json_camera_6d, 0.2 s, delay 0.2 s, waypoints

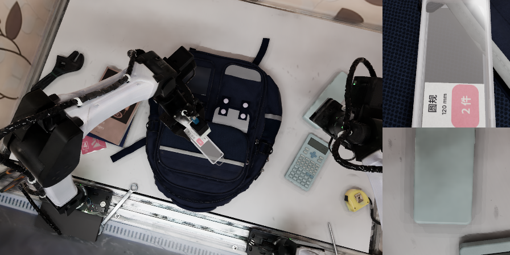R 359 -19 632, 25 -15 96, 77 63 -10, 64. L 9 7 675, 50 63 60, -72 68 -12, 53. Camera 749, 0 -17 -99
{"right": {"position": [0.359, -0.019, 0.632], "rotation": [0.592, -0.759, -0.272, 0.766, 0.635, -0.104], "gripper": 0.064}, "left": {"position": [0.009, 0.007, 0.675], "rotation": [0.479, 0.373, -0.795, -0.725, 0.679, -0.117], "gripper": 0.053}}

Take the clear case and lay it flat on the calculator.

{"right": {"position": [0.359, -0.019, 0.633], "rotation": [0.599, -0.756, -0.264, 0.762, 0.640, -0.103], "gripper": 0.065}, "left": {"position": [0.009, 0.009, 0.673], "rotation": [0.474, 0.361, -0.803, -0.723, 0.681, -0.121], "gripper": 0.041}}
